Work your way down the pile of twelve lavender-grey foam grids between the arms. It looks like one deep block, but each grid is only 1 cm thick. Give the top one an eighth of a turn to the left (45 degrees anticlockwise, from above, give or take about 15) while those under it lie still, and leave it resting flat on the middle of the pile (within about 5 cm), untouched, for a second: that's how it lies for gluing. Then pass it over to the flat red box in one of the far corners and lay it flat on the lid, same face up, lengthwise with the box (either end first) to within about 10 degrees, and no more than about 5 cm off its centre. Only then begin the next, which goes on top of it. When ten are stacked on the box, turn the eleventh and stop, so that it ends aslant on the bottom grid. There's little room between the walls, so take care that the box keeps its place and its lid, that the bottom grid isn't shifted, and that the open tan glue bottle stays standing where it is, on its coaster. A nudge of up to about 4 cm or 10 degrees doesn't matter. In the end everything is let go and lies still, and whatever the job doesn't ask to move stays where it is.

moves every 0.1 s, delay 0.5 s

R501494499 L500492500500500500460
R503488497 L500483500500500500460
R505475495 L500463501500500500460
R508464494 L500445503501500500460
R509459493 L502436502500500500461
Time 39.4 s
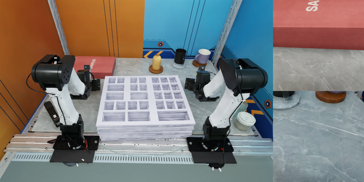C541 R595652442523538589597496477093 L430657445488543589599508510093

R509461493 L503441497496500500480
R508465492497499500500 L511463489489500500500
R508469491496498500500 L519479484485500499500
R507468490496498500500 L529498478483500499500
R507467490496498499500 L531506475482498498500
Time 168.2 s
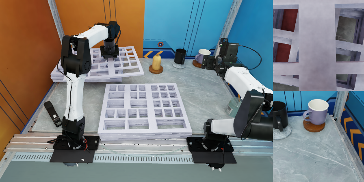C541 R605610432524538589597496476093 L461631468491589545599501517032

L473514535499511498490
L474515534499509498490
L483515525498507498490
L487519519497506498490
L490521517497505498490
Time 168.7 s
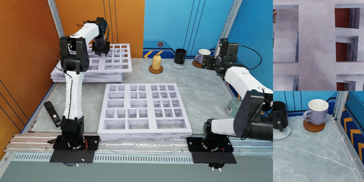C541 R605610432524538589597496476093 L449630479496588547600500507032

L494520515498504497490
L495527512498503497490
L499531508498503497490
L501532510499503497490
L502525512501502497490
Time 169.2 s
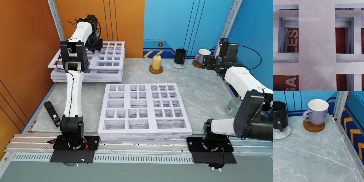C541 R605610432524538589597496476093 L438630490498588548600502501032

L502511516506502497490
L501511515506501498490
L501510512505501498490
L500505506504501498529
L500504501503501498529
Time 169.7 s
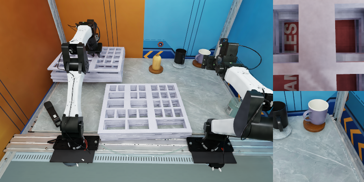C541 R605610432524538589597496476093 L436638490499591542600501499032

L500503500503501498526
L500498506505501498500
L500493510506501498500
L500493511506501498500
L500495510505501498500
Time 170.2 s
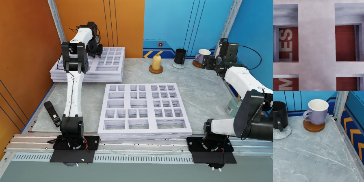C541 R605610432524538589597496476093 L436642491501590544600500498046

L500495510505501498500
L500495509505501498500
L500496507504500499500
L501498504
hold
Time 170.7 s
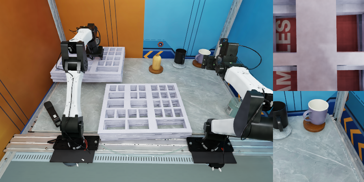C541 R605610432524538589597496476093 L436643489501590543600500498060

L501501499
L501502498
L501502498
L500501498
hold
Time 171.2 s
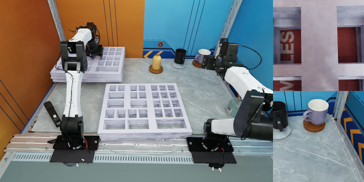C541 R605610432524538589597496476093 L436642492501588547600500498060

hold
hold
L500491500
L500483499
L503472497
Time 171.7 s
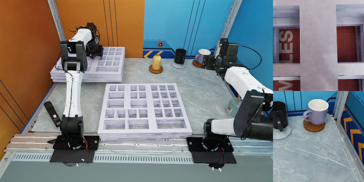C541 R605610432524538589597496476093 L436642492502588547600499498060

L506470493
L514487481496500500511
L521506472493500500511
L528517464492499500506
L533507468
L533497473503498500500
L530493476505497500500
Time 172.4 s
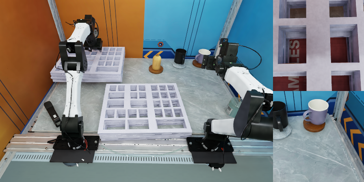C541 R605610432524538589597496476093 L436629493502585553600499498062

L528495477505496501500
L528498477504496501500
L528502476502496501500
L528503475502496501500
L527502474502496501500
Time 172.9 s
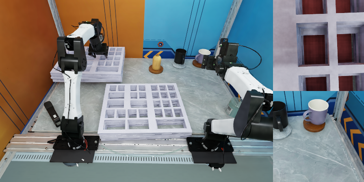C541 R605610432524538589597496476093 L447632476504590544600498496070

L527502473502495501500
L527501473502495501500
L526502473502495501500
L526503472501495501500
L525504471501495502500
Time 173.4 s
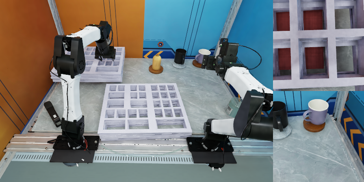C541 R605610432524538589597496476093 L459631464504589546600498496070

L525503471501495502500
L525504470500495502500
L524504470500494502500
L522506468500494503500
L521508466499494503500
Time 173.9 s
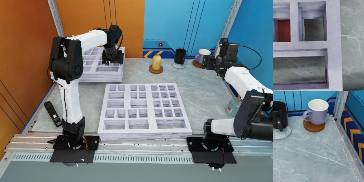C541 R605610432524538589597496476093 L472630451504588547600497496070

L520507466499494504500
L520506467499494504500
L519507466499494504500
L519507466499494505500
L518506466499493505500
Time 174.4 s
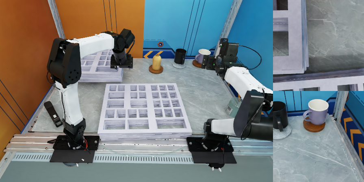C541 R605610432524538589597496476093 L485629439505587549600496497070

L518506466499493505500
L519505468500494505500
L521504470501494505500
L522506471501494505500
L522509471500494506500
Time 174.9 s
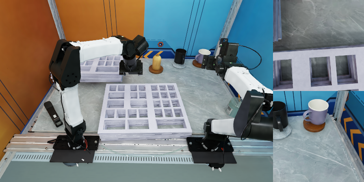C541 R605610432524538589597496476093 L497630425505587548600495497070

L521511471500494507500
L520518473500495507500
L518524474501495507500
L515534478501495507500
L513539481502495507500
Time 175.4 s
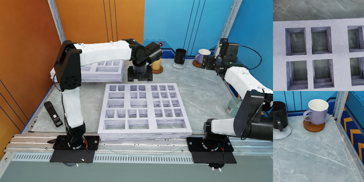C541 R605610432524538589597496476093 L509628411506587548600494499070

L508544488502496507500
L503546494502496507500
L501542498502497506500
L500536501503498505500
L500531501503499505500
